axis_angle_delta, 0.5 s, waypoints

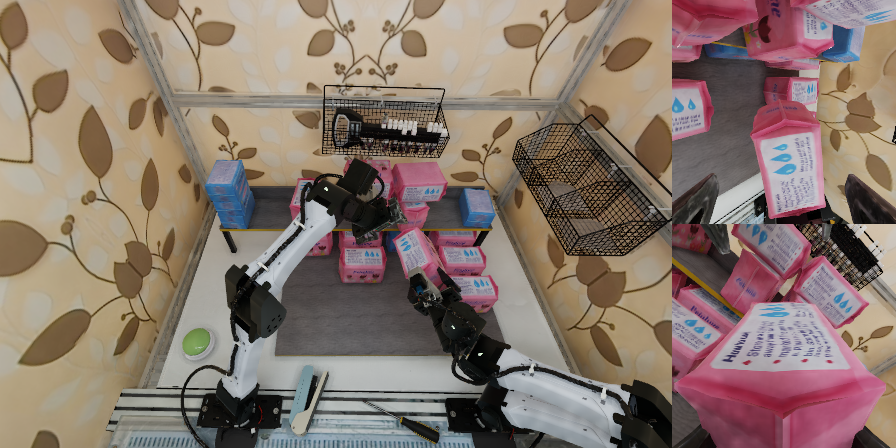R 280 -158 207, 99 14 -9, 16 -77 62, 67. L 369 -62 281, 20 -68 -70, 1 -71 70, 92. Camera -123 69 882, 64 1 -77, 1 -100 0

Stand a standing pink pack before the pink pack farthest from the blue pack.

right position: -0.3 1.1 0.6; rotation: -0.93 0.00 -0.37 7.7; gripper: 2.5
left position: -2.8 0.5 -0.3; rotation: -0.30 0.92 -0.24 12.7; gripper: 9.3
